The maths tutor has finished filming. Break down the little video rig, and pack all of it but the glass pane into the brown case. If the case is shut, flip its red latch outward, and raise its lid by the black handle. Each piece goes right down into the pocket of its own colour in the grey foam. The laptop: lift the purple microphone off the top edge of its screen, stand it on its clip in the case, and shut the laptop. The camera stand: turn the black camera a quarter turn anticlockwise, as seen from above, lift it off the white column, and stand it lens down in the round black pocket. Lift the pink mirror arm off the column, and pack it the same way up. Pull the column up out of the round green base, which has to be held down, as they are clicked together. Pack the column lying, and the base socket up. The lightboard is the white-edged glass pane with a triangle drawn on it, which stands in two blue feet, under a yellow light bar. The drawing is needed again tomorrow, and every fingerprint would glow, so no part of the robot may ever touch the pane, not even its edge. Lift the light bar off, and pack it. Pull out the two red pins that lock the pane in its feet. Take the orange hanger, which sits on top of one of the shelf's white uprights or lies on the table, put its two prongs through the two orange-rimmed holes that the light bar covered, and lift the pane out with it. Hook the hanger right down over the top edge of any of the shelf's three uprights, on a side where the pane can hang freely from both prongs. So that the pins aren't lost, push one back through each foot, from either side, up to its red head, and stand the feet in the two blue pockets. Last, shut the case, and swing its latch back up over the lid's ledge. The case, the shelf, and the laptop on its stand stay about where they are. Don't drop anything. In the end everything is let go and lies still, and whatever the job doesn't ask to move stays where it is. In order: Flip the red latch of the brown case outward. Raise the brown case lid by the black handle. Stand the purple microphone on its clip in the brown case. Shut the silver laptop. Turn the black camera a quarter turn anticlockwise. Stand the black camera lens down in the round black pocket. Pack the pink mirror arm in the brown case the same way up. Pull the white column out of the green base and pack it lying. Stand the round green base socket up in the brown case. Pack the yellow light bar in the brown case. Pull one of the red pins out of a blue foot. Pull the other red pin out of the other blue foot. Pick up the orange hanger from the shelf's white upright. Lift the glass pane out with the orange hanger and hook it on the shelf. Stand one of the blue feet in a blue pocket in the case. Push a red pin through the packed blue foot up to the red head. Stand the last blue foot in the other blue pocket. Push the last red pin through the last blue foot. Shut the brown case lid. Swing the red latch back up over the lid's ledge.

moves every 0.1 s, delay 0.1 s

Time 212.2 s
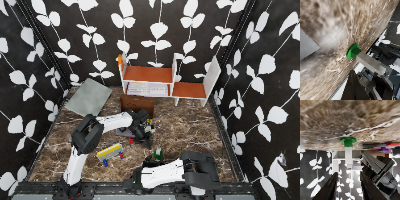C550 R512697323525552582405498530050 L503708337555569452568430478000

R501497501502498497500
R501498500
hold
hold
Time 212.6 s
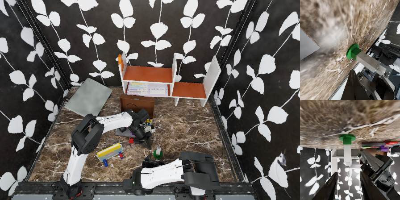C550 R511696324524549584404499528050 L503708337555569452568430478000

hold
hold
hold
R504508507499500501500
R507513514498499501500
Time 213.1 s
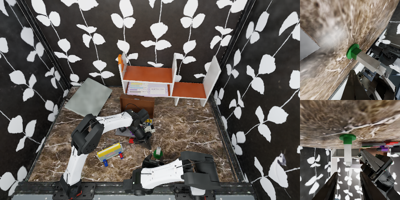C550 R511696324524549584404500528050 L503708337555569452569430478000

R508515515498498502500
R505511517498498504500
R498508515499498506500
R497507514500498505500
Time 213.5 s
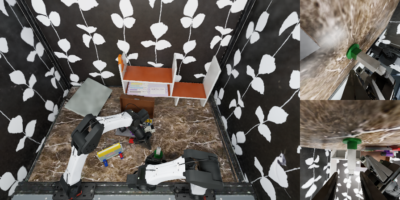C550 R515700328525551583404503527050 L503708337555569452569430478000

R497507512501499505500
R498506510501499504500
R498504509501499505500
R499503510501500505500
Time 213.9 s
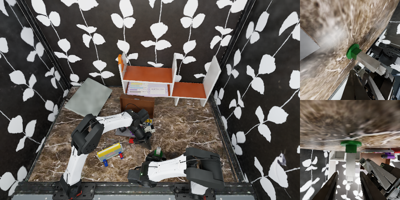C550 R515703331524551583403504525050 L503708337555569452569430478000

R499503510501500505500
R499502509501500505500
R498500506501500505500
R498499504501500505500
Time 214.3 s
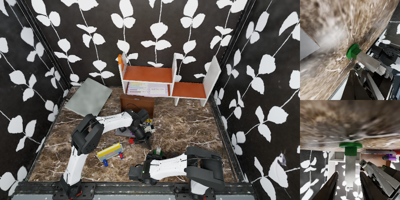C550 R515704333523551583403504525050 L503708337555569452569430478000

R498498504502501505500
R499498503501501505500
R500498503501501504500
R500498502501501504500
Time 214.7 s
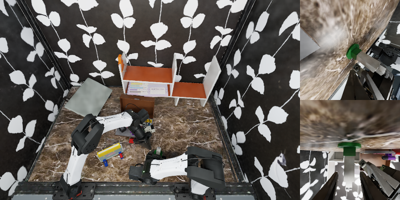C550 R515704333522551583403502525050 L503708337555569452569430478000

hold
hold
hold
hold
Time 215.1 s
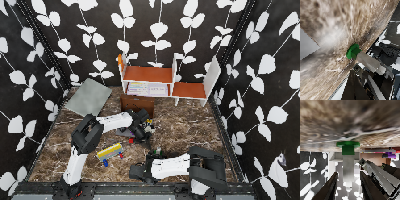C550 R515703334521551583403500525050 L503708337555569452569430478000

hold
R501500500500500500460
R500500500500500500460
R500500500500500500463
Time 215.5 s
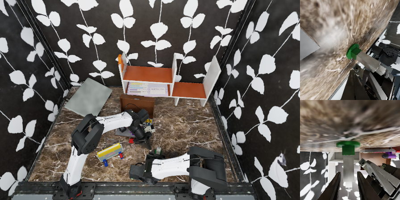C550 R515703334521551583403500525030 L503708337555569452569430478000

R500500500500500500479
R500500500500500500479
R500500500500500500479
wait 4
L506506498501498499500
L511510497501497499500
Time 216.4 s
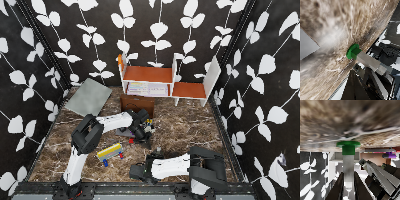C550 R515703334521551583403499525022 L503708337555569452568430478000

L515512496502496498500
L514506501503496498500
L513505504503496498500
L512504506503496498500
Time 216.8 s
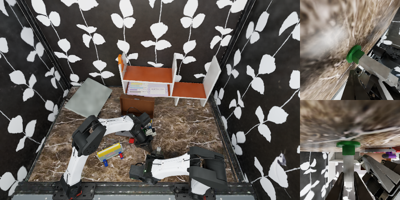C550 R515703334521551583403499525022 L506712334555569453569431479000

L511505504503496498500
L510507502502496498500
L508505502502497499500
L508504504502497498500
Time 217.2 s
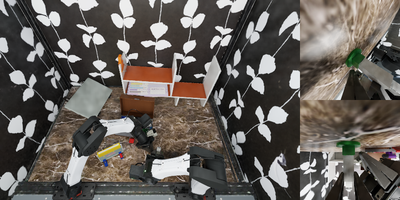C550 R515703334521551583403499525022 L507714333556569454569430480000

L509504504502498498500
L507505503
L506505503
L504505503
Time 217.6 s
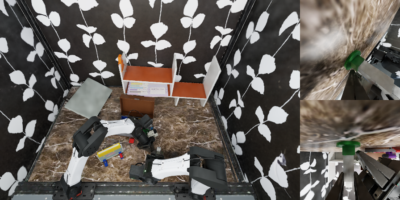C550 R515703334521551583403499525022 L509714334558569456568430480000

L503505503
L502505503
L502505502
L502505502
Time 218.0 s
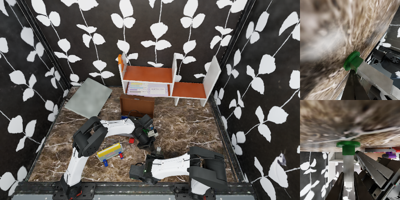C550 R515703334521551583403499525022 L510714334558568456568429480000

L501505501
L500505500
L499505499
L499505499
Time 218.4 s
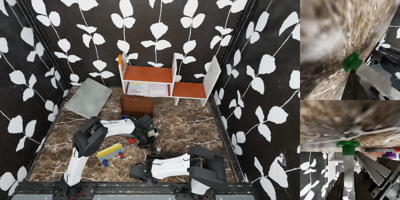C550 R515703334521551583403499525022 L510714335559569457568429480000

L499504499
hold
hold
hold
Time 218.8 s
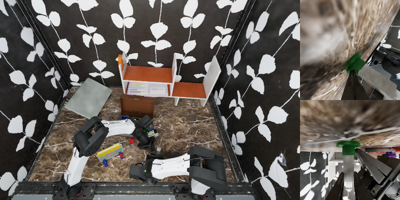C550 R515703334521551583403499525022 L510716334558569457568430480000

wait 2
L500501500
L498506500500499502500
L497510500501499503500
L493516499500499506500
L491518499500499508500
L488521498500499509500
L486524498500499510500
L485526498500499511500
L484528497500499512500
L482530497500498513500
L481533497500498515500
L479535496500498516500
L479535496500498516500
L479535496500498516500
L479535496500499516500
L479535496500499515500
L479535496500499516500
L479535496500498516500
L479535496500498516500
L479535496500498516500
L479535496500499515500
R499496502502500500490 L479535497500499515500
R499492503503500500490 L479535496500499516500
R499492503 L479535496500498516500
R499493502 L479535496500498516500
R499493502 L479535497500498516500
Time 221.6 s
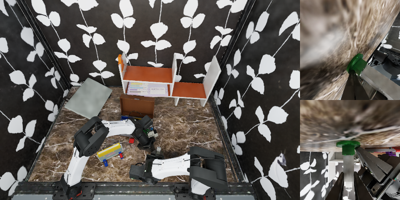C550 R515703334521551583403499525022 L510717334558569457569430481000

R499493503 L479535496500499515500
R499493502 L479535496500499515500
R499493502 L479535496500499516500
R499493503 L479535496500498516500
R499494502 L479535496500498516500
R499494502 L479535496500498516500
R499494502 L479535496500499516500
R499494502 L479535496500499515500
R499496502 L478535496500499516500
R499498502 L478535496500498516500
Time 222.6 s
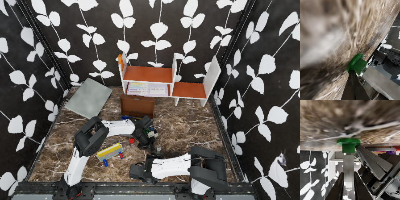C550 R515702334522551583403500525022 L510717334558569457569430481000

R499498502 L478535496500499516500
R499498502 L478535496500499516500
R499499501 L478535496500499516500
R499499501 L478535496500499516500
R499499501 L478535496500499516500
R499499501 L478535496500499516500
L478535496500499516500
L478535496500499516500
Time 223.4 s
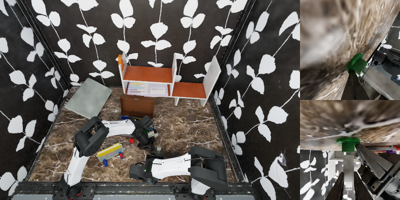C550 R515702334522550584403500525022 L510717334558569457569430481000

R499496500 L478535496500499516500
R499492500 L478535496500499516500
R499488499499500501490 L478535496500499516500
R499485499 L478535496500499516500
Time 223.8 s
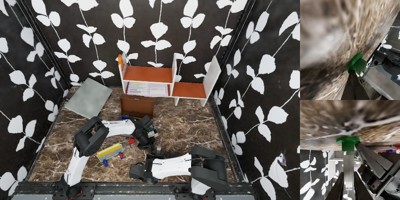C550 R515701334522550584403500525022 L510717334558569457569430481000

R499482499498500500490 L478535495500499516500
R498484498 L477535495500499516500
R501496495493500499490 L477535495500499516500
R505508492490501497490 L477535495500499516500
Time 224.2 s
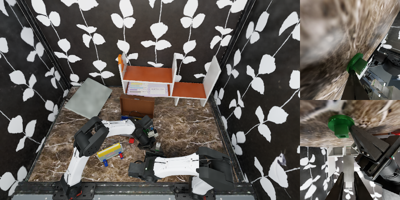C550 R513692336520544587403494524022 L510717334558569458569430480000

R506514491489501496490 L477535495500499516500
R504515491489501497490 L477535495499499516500
R503515492489501497490 L477535495499499516500
R502515492490501498490 L477535495500499516500
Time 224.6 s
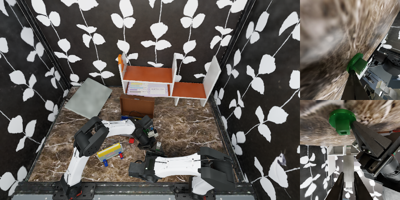C550 R514691336520544588403496525022 L510717334558569458569430480000

R502515492490501498490 L477535495500499516500
R502516492490501499490 L477535495500499516500
R501515493491500499490 L477535495499499516500
R500512494493500500490 L477535495500499516500
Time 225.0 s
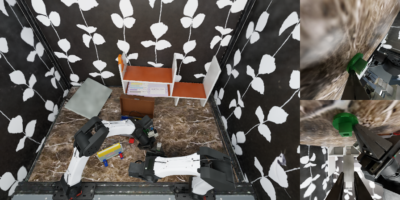C550 R515693335521546586403498525022 L510717334558569458569430480000

R500509496495500500490 L477535495500499516500
R500506497497500500490 L477535495500499516500
R500503498 L477535495500499516500
L477535495499499516500
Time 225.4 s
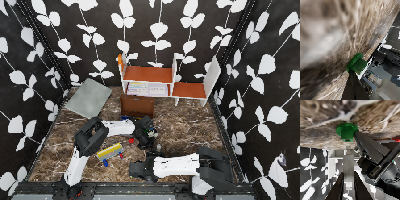C550 R515695334522551583403499526022 L510717334558569458569430480000

L477535495499499516500
L477535495500499516500
L477535495499499516500
L487520497500499509500
L496505499500500503500
L495494502500500502500
L493483504500500501500
L484469511
L476453517
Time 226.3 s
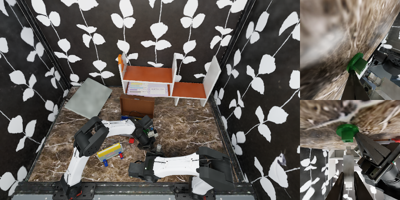C550 R515695334522551583403499526022 L509716334557570457570431481000

L481455518
L489461513504500497500
L496474504503502497500
L499483499502502498500
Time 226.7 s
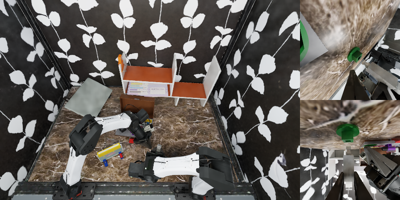C550 R515695334522551583403499526022 L504709339557570458571432483000

L500484500502502498500
L502484502503501497500
L502485503503501497500
L502487503503501497500
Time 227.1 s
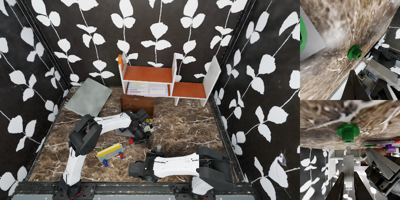C550 R515695334522551583403500526022 L503708338556570457571432482000

L502491502
L501497501
hold
hold
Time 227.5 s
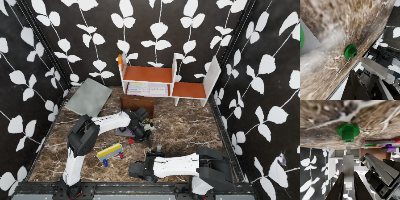C550 R515695334522551583403500526022 L504705339557570458569431480000

hold
R499494501497502504490 L489491497503504504540
R498489501494504507490 L479481494506507508540
R497487500492505509490 L476477494507508509535
R494485502491507513490 L473470495510510508515
R494487504490508516490 L470469495511511509500
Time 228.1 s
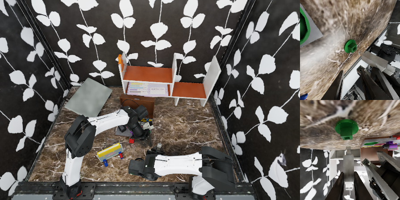C550 R515693335522554581404496529022 L500699338552575459571435472042

R495490504490508515490 L471475496510510509500
R493490505489509517490 L469474498511510509500
R490490505489509518490 L467473500512510508500
R490491504490508517490 L470477501511509507500
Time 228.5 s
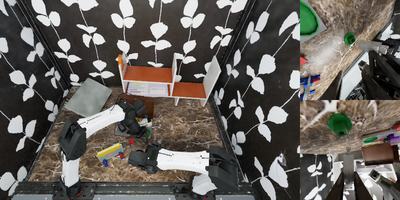C550 R514690338523561576409487538022 L494688338544582463570443457044

R490491506490508520490 L467477502513510507500
R489491507489510522490 L463477505515510507500
R489491507491508520490 L468484505512508506500
R484490509492508522490 L465484505514509506500
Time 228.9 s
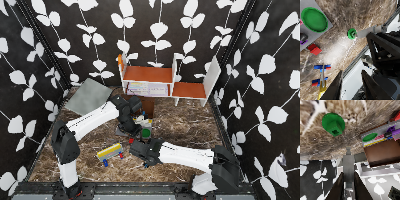C550 R515689341522570568416478549022 L486679338538588471567453443044

R483491510491509524490 L461485505516510507500
R482490516490512528490 L455488504518511508500
R479490519490513530490 L450491502518512508500
R476492520490512531490 L448501496516511509500
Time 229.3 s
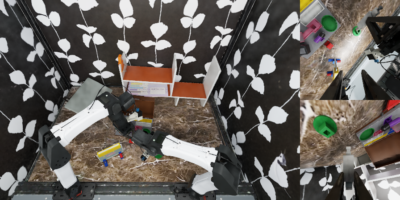C550 R514687345518578560427470561022 L476672339533593484562466429044

R474495520490511530490 L448509493515510510500
R475497514492507524490 L464511495510507508500
R474498514493507523490 L467514497511507508500
R473498517493507524490 L467518497513507507500
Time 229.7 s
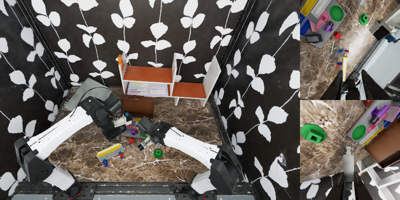C550 R513687351510585552442462572022 L461671335527596494556480420044

R475496518494507523490 L468520496511506507500
R474496520495507523490 L469519493511506506500
R472497520495507524490 L471521492511506506500
R472497522496508524490 L470526488509505506500
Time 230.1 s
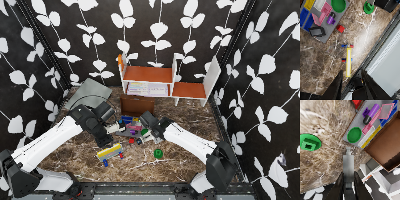C550 R511690355503589546455460580022 L451675330522598502550491414044

R470499528495509526490 L479519494506503505500
R468500532495511529490 L491511503505501503500
R468504536494512529490 L498508508503500502500
R469508537494512528490 L499509507
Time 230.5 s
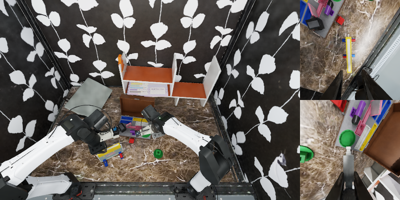C550 R509694362495591541472460587022 L445678326519598508547498412044

R466509537495511528490 L498509505
R465507534496509527490 L498509504
R464503531498507526490 L498508503
R467499528499506523490 L499505503
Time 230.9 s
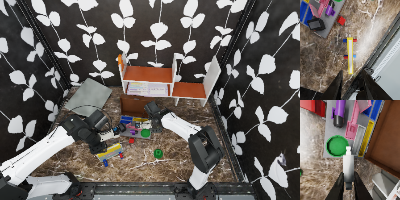C550 R506702371486593535490464593022 L445680327519598509547499412044

R470496524500504520490 L500503502
R473495522500503518490
R476494519500502516490
R478493518501502515490
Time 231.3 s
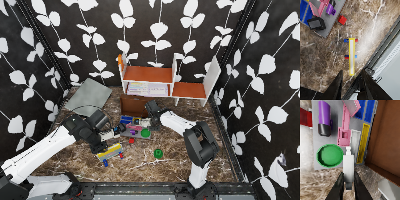C550 R502706375479592533500466594022 L445681328518598509547500412044

R479492517501501514490
R479492516501501513490
R479493516501501513490
R479492515501501513490
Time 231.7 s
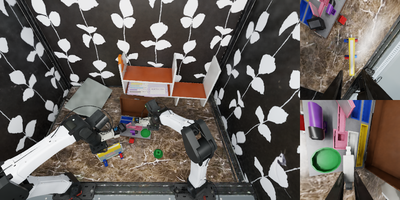C550 R501708377477592532504468595022 L445681328518598509547500412044

R481490514501500512490
R482488512502499511490
R482488511502499510490
R483488510502499510490
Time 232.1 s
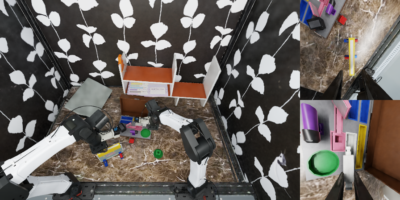C550 R501709378475592532506469595022 L445681328518598509547499412044

R483488510502499510490
R485489509502498509490
R489492505501499506490
R494497502500499504490
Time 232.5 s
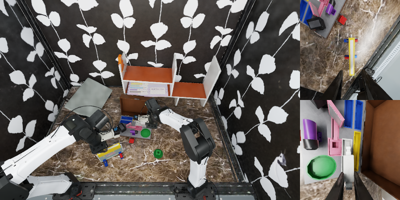C550 R497706381469589533508467594022 L445681328518598509547499412044

R497500500
hold
hold
hold
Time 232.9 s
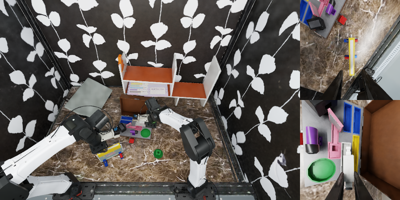C550 R496706381466588533508468594022 L445681328518598509547499412044

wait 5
R502504501501501498490
R502508501502501497490
R502510502502501496490
R503512501502501496490
R503513500501501496490
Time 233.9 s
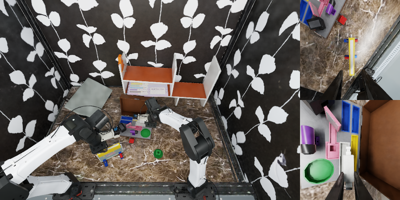C550 R496707382467588534508466594022 L445681328518598509547499412044

R503513498500501497490
R503514497
R503515496
R503513496
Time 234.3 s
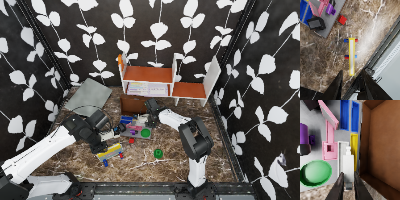C550 R496708383468588535509466593022 L445681328518598509547499412044

R503510496
R503508496
R503507495
R503507495
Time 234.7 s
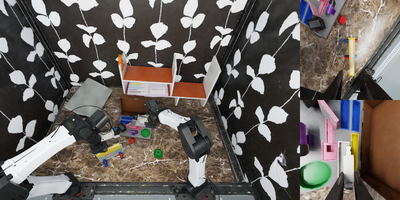C550 R496709383468588535509466593022 L445681328518598509547499412044

R503507495
R503506496
R501503498
R500502498
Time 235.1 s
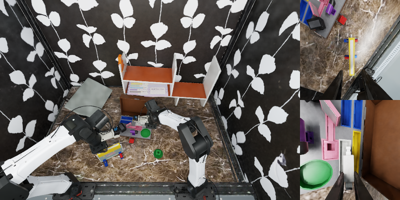C550 R497711382470589535509466594022 L445681328518598509547499412044

R500502498
R500502498
R501502498
R501502498
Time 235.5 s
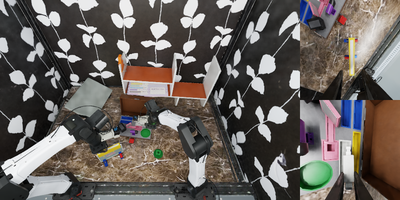C550 R497711382469588535509465593022 L445681328518598509547499412044

R501502498
R501502498
R501502498
R501502498
R501502498
R501502498
R501502496
R501502493
R501502492
R501501492
R503504487496500499490
R505506483493500498490
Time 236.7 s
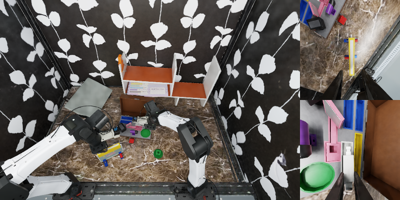C550 R496711381469588536508465593022 L445681328518598509547499412044

R506506484491500499490
R506505487489501499490
R505504488486500500490
R504504489484500500490
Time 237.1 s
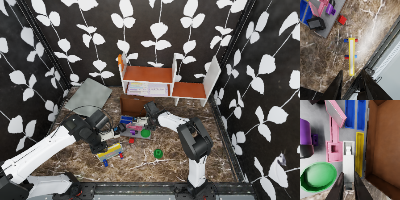C550 R496712380470589535510466594022 L445681328518598509547499412044

R502504489483499501490
R501505488482500502490
R501504493485500502490
R501503498487501502490
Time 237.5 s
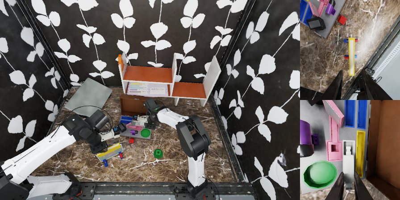C550 R496712381470592526511477597022 L445681328518598509547499412044

R497502499490501502490
R494502499492500502490
R493502499494500501490
R492502499496500502490
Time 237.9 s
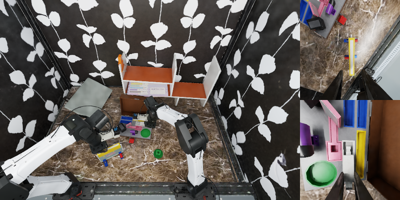C550 R496712381470593521512482598022 L445681328518598509547499412044

R487500503498499504490
R483498505500498506490
R481497506500497506490
R484498506501497509490
